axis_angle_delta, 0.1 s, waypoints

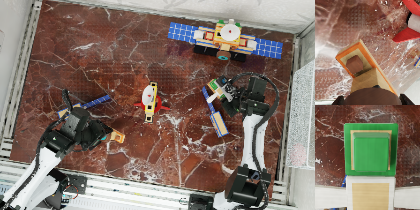R 408 -273 118, 31 39 -87, 76 -65 -1, 31. L 203 143 130, 19 -54 -82, 65 -55 52, 51. Camera 126 -62 1361, 17 3 -98, 15 -99 0

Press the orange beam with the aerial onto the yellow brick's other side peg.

right position: -0.2 3.4 3.1; rotation: 0.77 -0.13 -0.63 25.1; gripper: 0.0
left position: 3.3 -1.5 2.5; rotation: -0.73 -0.66 -0.19 22.8; gripper: 1.1
